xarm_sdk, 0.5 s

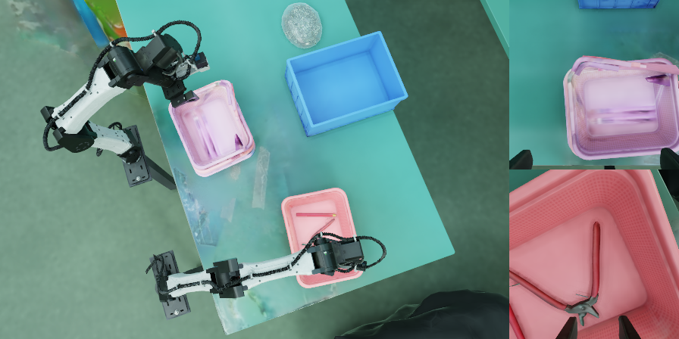R 508 -304 109, 18 -13 -98, -54 -84 1, 30. L 277 283 320, 50 2 -87, 2 -100 -2, 94. Camera 312 -196 1362, 6 18 -98, 95 -32 0
right.set_servo_cartesian([508.0, -303.5, 108.7, 179.5, -12.8, -32.4])
right.set_gripper_position(275)
left.set_servo_cartesian([276.6, 282.9, 319.8, -178.8, -29.7, 0.5])
left.set_gripper_position(850)

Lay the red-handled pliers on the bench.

right.set_servo_cartesian([505.9, -301.3, 51.8, 179.6, -12.6, -32.8])
right.set_gripper_position(269)
